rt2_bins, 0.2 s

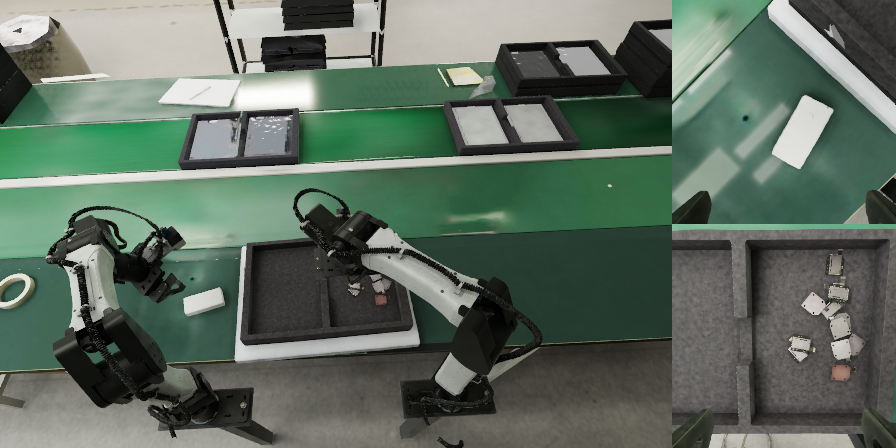R 256 -63 197, 32 0 -95, 5 -100 1, 93. L 269 363 169, 29 -30 -91, -70 -71 1, 93. Camera -149 -43 958, 57 0 -82, -4 -100 -3

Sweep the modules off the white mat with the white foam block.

1 128 128 128 128 128 128 0 128 128 128 128 128 128 0
